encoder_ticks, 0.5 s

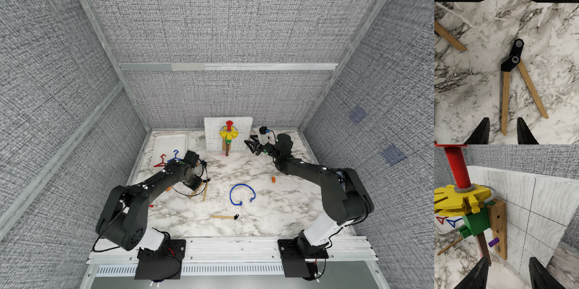R joints 12 101 56 35 -33 -6, 466 -107 211, 68 71 -16, 72 -69 0, 46. L joints -21 90 55 -43 5 14, 278 179 63, 17 -17 -97, -59 -81 4, 32. Camera -57 67 796, 64 0 -77, 0 -100 0
2186,3203,2683,2444,1668,1984,46,1805,3069,2671,1559,2108,2204,32

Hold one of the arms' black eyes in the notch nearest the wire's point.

2186,3203,2683,2444,1668,1984,46,1814,3060,2656,1595,2134,2236,31
